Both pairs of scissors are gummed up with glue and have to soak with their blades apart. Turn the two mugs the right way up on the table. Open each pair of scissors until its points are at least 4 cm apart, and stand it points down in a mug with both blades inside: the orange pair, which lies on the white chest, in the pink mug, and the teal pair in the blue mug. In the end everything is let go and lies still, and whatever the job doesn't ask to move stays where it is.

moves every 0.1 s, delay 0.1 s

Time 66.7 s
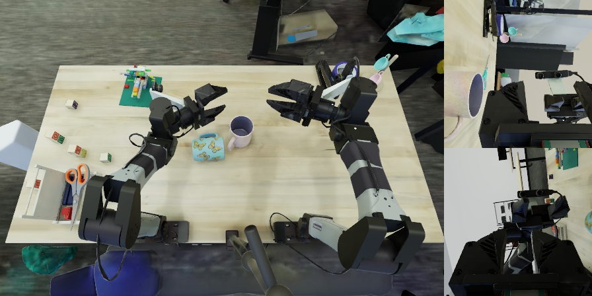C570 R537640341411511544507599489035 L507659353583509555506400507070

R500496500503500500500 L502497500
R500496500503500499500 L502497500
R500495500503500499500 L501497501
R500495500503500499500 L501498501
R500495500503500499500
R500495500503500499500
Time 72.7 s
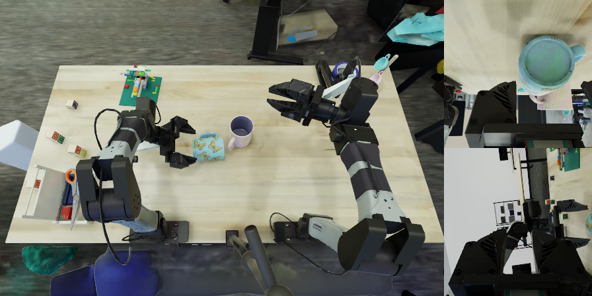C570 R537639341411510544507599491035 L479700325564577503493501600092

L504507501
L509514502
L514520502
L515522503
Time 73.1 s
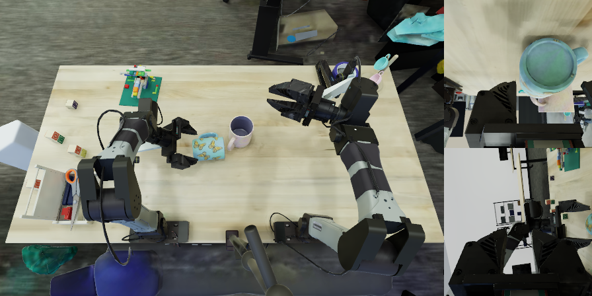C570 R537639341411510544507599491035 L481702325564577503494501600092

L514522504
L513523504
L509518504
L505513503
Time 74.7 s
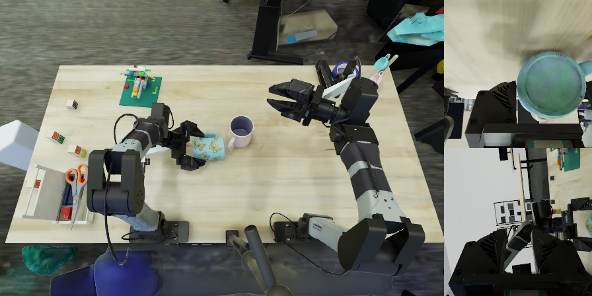C570 R537639341411510544507599491035 L487710326565576504493501600092

L499500497
L499500497
L499500498
L499501498
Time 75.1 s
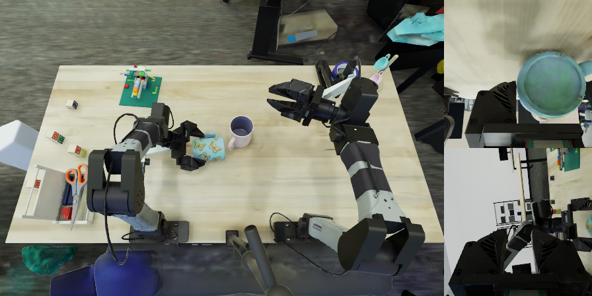C570 R537639341411510544507599491035 L487709326564576503493501600092

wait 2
L504502499
L507503499
L509505500
L511506500
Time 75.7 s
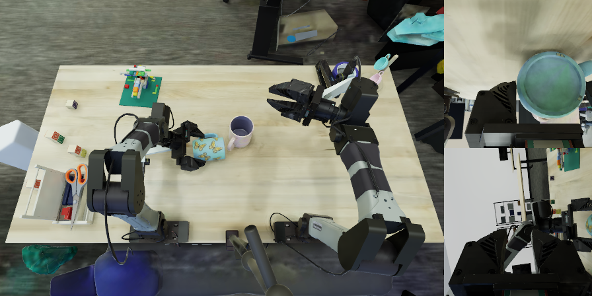C570 R537639341411510544507599491035 L487710325564577503494502600092

L509505501
L506503502
L504502503501499499477
L504502503501499499477
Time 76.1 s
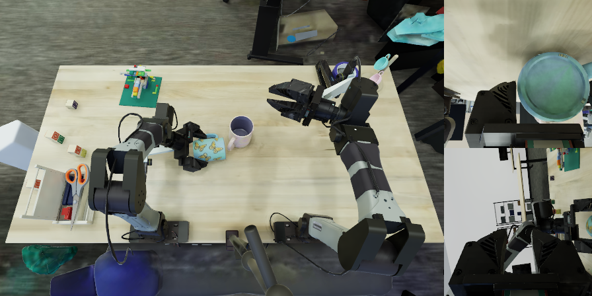C570 R537639341411510544507599491035 L489710325564577502494502600089

L503502503501499499482
L501504502500498500483
L501503502500498500483
L501503501500499500483
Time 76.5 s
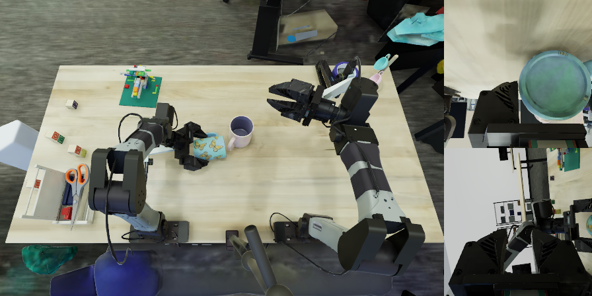C570 R537639341411510544507599491035 L490710326565576502495501600088

L500503500
L500503500
L500503499
L500503499
L500503499
L500503499
L500503499
L500503499
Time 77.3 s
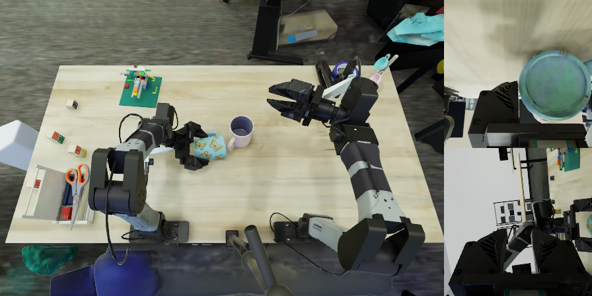C570 R537639341411510544507599491035 L490710326565576503494501600088

R498492497505498500500 L496492501504499500490
R496485494509496500500 L492480503508499500490
R496485494509496500500 L487466506514500499490
R497487496507497500500 L485453510519502499490
R498490497506498500500 L481434519534504495490
R498491498505499500500 L481419527548507493490
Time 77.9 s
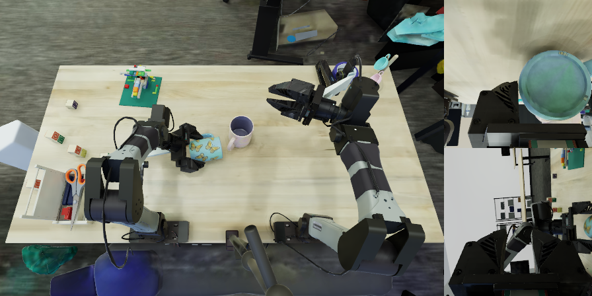C570 R536638340410508542507600495035 L485707324561579507491498600088

R498492498504499500500 L491408535561510492490
R499493498503500500500 L504401542569513491490
R499495498 L525400545570516489490
R500496498 L538397547569518488490
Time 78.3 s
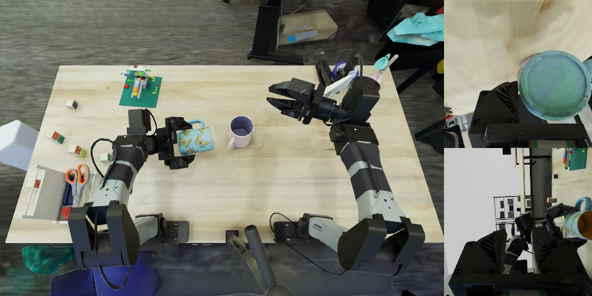C570 R536636340409507542507600499035 L479691330562568540492455589088

R500496498 L546396545567518489490
R500497498 L551392542566517489490
R500499499 L549387538566515489490
R500500500 L547382536567514488490
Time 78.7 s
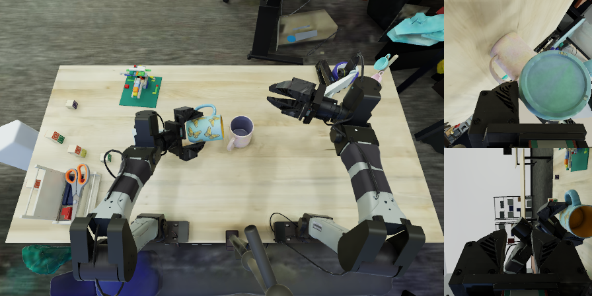C570 R536635340409506542507600500035 L489683337569549553497429570088

L544384535566512489490
L544388533565511489490
L538400526558509491490
L531407520551507492490
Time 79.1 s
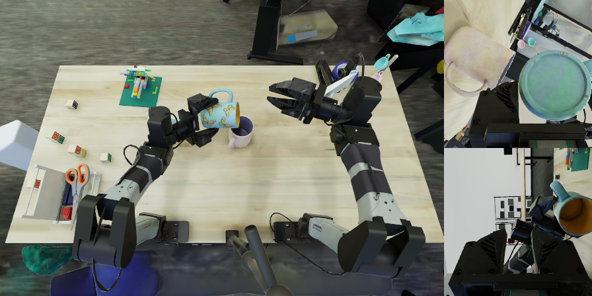C570 R536635340409506542507600500035 L503673346577527557497411546088

L518409513545504492490
L508408510541503492490
L504408508539502493490
L503412506536502493490
